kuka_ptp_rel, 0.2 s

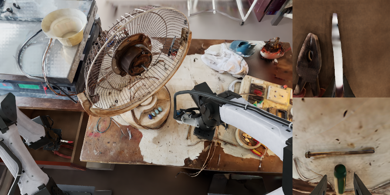R joints 26 103 62 -51 1 -45, 267 -181 257, -2 -2 -100, 95 -33 -2, 40. L joints 33 145 44 30 -9 -58, 256 507 26, 17 31 -94, 98 0 18, 10. Camera 58 3 960, 44 5 -89, 5 -100 -3

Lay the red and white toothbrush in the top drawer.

R: PTP_REL {A1 -0.04, A2 -0.31, A3 0.61, A4 0.14, A5 -0.06, A6 -0.30}
R: GRIP(41.6)
L: PTP_REL {A1 0.00, A2 -0.42, A3 -0.01, A4 -0.46, A5 0.00, A6 0.00}
L: GRIP(0.0)
